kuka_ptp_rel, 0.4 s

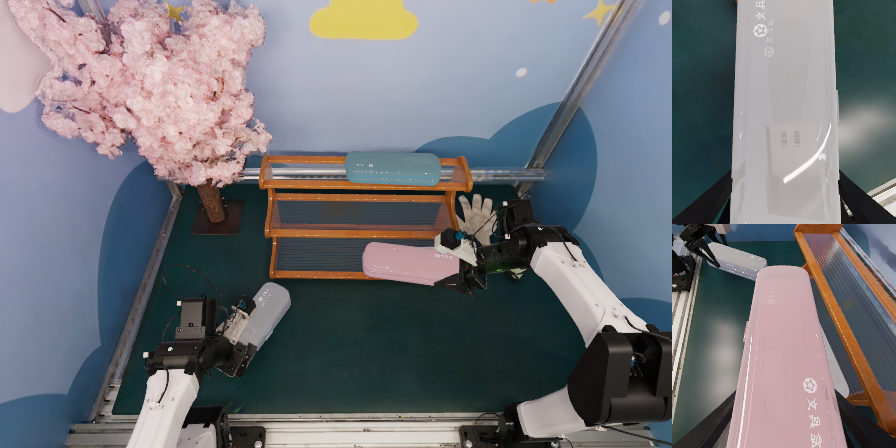R joints 1 86 72 -57 -46 -71, 312 -175 195, 21 72 -66, 97 -21 8, 71. L joints 2 45 28 -48 13 28, 183 275 71, 42 -20 -88, -48 -88 -3, 71. Camera -117 72 877, 63 -2 -78, -1 -100 2

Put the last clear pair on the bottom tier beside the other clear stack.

R: PTP_REL {A1 -0.07, A2 8.19, A3 9.72, A4 0.20, A5 -3.18, A6 0.40}
R: GRIP(30.5)
L: PTP_REL {A1 -4.58, A2 9.10, A3 3.22, A4 4.95, A5 2.40, A6 6.04}
L: GRIP(30.5)
